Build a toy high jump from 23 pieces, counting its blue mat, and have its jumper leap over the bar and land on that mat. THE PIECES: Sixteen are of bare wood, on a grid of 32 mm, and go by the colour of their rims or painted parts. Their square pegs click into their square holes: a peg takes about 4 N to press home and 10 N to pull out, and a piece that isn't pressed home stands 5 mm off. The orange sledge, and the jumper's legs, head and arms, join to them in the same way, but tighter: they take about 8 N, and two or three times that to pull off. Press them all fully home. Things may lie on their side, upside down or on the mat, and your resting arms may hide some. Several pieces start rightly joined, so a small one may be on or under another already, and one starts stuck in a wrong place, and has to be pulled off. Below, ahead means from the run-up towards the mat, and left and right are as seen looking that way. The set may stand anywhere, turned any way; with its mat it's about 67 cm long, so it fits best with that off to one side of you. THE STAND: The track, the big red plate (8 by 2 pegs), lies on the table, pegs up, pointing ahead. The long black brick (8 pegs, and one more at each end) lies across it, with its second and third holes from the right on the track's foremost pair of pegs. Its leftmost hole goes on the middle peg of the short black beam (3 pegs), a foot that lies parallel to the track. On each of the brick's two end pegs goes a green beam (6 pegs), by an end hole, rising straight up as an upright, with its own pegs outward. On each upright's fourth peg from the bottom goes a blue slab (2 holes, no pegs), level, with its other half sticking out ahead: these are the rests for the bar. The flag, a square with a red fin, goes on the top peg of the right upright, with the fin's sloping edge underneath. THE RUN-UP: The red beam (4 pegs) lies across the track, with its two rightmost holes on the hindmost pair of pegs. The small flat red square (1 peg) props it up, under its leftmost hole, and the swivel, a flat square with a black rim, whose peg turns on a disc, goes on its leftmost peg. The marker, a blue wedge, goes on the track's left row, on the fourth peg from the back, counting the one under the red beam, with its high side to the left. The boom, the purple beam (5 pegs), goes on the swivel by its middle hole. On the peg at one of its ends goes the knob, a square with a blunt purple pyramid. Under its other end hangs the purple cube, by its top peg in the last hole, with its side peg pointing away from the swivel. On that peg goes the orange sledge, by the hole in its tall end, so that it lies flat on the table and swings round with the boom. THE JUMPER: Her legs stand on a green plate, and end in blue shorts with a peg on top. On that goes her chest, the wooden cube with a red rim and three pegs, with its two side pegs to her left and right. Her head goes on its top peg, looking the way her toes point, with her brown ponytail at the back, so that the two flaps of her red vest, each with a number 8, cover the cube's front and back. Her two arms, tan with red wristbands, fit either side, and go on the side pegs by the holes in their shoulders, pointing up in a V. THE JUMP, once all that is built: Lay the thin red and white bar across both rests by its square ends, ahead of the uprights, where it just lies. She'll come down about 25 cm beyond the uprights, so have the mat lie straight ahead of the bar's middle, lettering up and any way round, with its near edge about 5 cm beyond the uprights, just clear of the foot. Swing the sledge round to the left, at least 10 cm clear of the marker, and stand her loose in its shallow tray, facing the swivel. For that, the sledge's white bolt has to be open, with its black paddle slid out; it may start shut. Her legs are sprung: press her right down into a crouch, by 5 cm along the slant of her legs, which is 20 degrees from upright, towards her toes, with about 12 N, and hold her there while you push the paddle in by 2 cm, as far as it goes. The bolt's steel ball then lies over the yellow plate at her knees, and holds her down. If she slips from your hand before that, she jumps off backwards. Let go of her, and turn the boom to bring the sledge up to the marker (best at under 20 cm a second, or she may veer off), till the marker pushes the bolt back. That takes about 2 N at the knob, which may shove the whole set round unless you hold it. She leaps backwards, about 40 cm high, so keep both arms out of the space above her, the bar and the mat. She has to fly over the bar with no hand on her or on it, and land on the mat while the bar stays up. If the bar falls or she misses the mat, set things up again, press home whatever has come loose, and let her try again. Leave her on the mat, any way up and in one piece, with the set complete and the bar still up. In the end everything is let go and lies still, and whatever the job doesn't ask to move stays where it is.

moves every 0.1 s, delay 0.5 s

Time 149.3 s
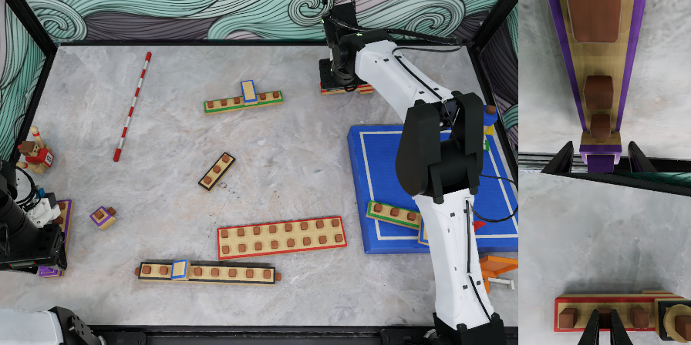C563 R550671397515586548598482503012 L401674285503596471599500511051

R465459480504485502490 L503490500
R462473478502483502490 L501493502
R464483481501484502490 L501495502
R461488482501482502490 L500496503
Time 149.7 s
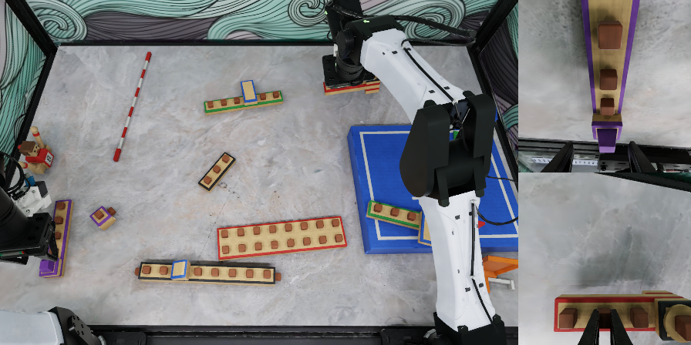C563 R549662392514588544598481506012 L399667288502596473599501510051

R458487483502481503490 L500497504
R459486485503481503490 L500497504
R457485484503480504490 L500497504
R456485483504479504490 L500498502
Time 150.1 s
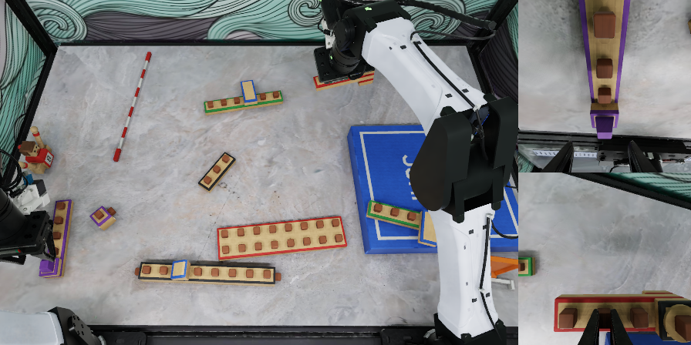C563 R540651384506589546597483519012 L400664287503596471599500510051

R459485483504480504490
R458485481505480505490
R456485481505479505490
R459485483505480506490
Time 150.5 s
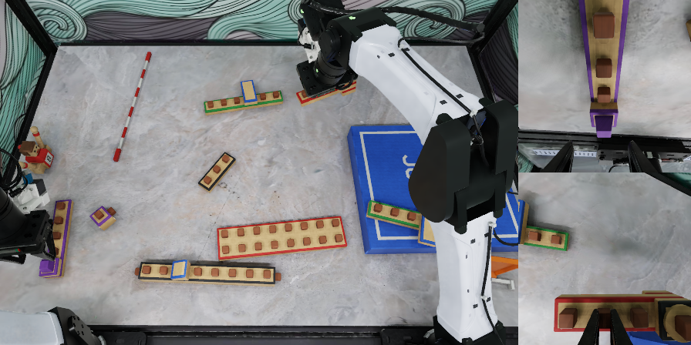C563 R530651376498591541592485536012 L400664288503596471599500511051

R459484482505479506490
R459485478505479507490
R462485479505480506490
R460485477505479507490
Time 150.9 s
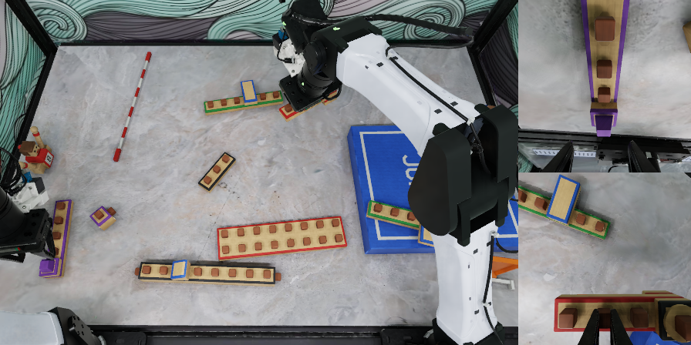C563 R521651367490592537584488552012 L400663288503596472599500511051

R460485476505479508490
R463487476505480507490
R463486474505479508490
R463486472505479508490
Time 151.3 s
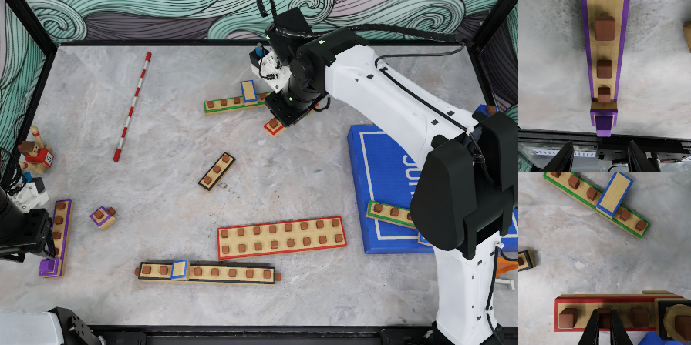C563 R512651358483593532573491567012 L400663288503596472599500511051

R466486474505480508490
R466486472505479509490
R466486470504478509490
R468487471504480509490
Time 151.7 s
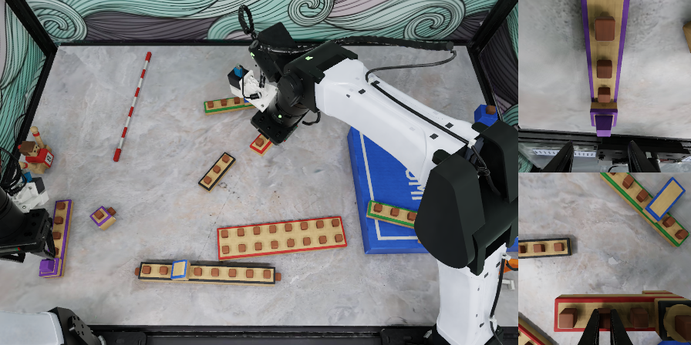C563 R504651348475593526560494580012 L400663288503596472599500511051

R468486468504479510490
R469487465504478510490
R471487468504480510490
R472490467504479510490
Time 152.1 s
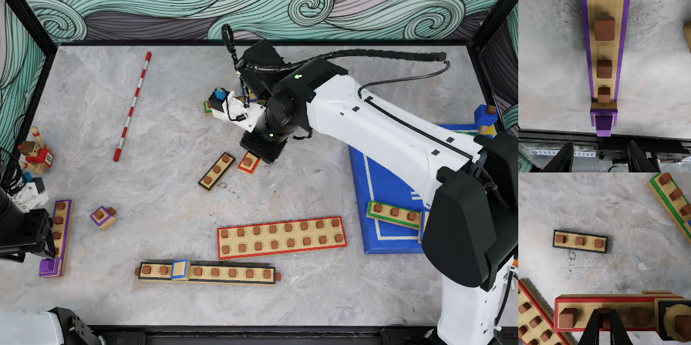C563 R497651337468593519545497589012 L400663288503596472599500511051

R473494465503479510490
R475495469503481510490
R476502470503482510490
R478507474503483511490
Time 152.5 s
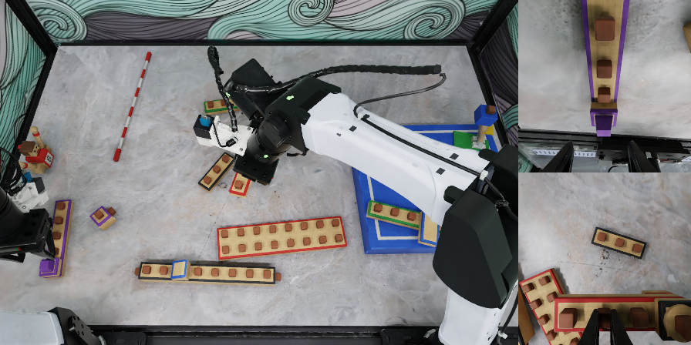C563 R492651325463592511527499596012 L400663288503596472599500511051

R480510477503485511490
R480504485503488511490
R479501491504490511490
R479498495505492511490
